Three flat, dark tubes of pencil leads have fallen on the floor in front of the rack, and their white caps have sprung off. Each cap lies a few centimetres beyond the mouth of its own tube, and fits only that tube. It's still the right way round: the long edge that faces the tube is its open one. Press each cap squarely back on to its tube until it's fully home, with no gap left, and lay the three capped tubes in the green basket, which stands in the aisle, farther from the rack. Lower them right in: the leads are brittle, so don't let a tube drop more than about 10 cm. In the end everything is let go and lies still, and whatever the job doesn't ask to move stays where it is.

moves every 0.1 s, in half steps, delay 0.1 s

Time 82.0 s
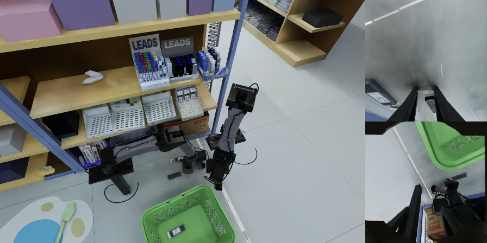C552 R543731348500599515400500503064 L505797374489599499509500400031

L499500498500500500470
L510462505502500496490
L521424508502500493490
L492414507500488494490
L478408506502474493490
L463434506502452493490
L454466503502434493490
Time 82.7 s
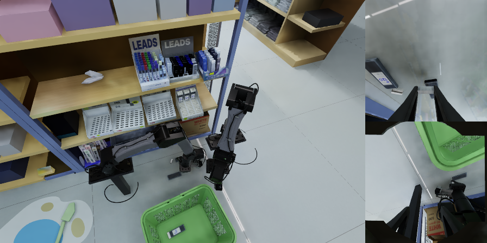C552 R543731348500599515400500503064 L498789374486599498515500401031

L450484504502422493490
L449484502502414490490
R481506506502510499500 L460476506504412486490
R460512511502518499500 L473470508505410482490
R423522522503536497500 L478472511505410482490
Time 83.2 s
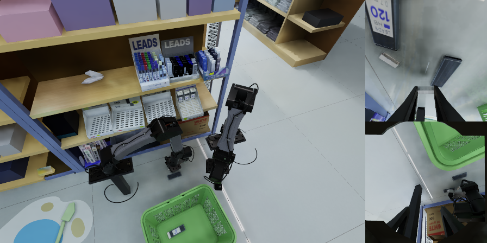C552 R542731349501599516400500506064 L478790373482598493558505419032

R398530523503548500500 L475474511505410482490
R378536525503556500500 L471478509505410482490
R369540527504558502500 L467478508505412482490
R369546530504558502500 L470478511505412482490
R375552530506558500500 L471480515505412482490
